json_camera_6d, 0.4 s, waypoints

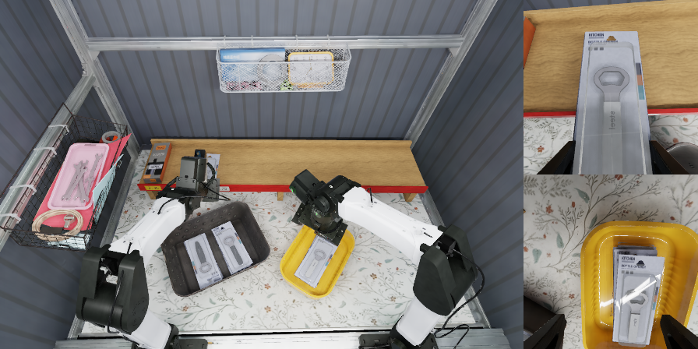R 161 160 848, 6 46 89, 85 44 -28, 87. L -182 35 916, -1 -11 99, 100 6 2, 67. Camera 902, -1 -62 -78
{"right": {"position": [0.161, 0.160, 0.848], "rotation": [0.524, -0.769, 0.366, 0.850, 0.444, -0.284], "gripper": 0.087}, "left": {"position": [-0.182, 0.035, 0.916], "rotation": [0.060, -0.992, -0.111, 0.998, 0.058, 0.018], "gripper": 0.067}}

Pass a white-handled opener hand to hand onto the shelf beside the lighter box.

{"right": {"position": [0.186, 0.172, 0.841], "rotation": [0.549, -0.764, 0.338, 0.828, 0.442, -0.346], "gripper": 0.087}, "left": {"position": [-0.195, 0.007, 0.919], "rotation": [0.028, -0.992, -0.122, 0.999, 0.030, -0.016], "gripper": 0.054}}
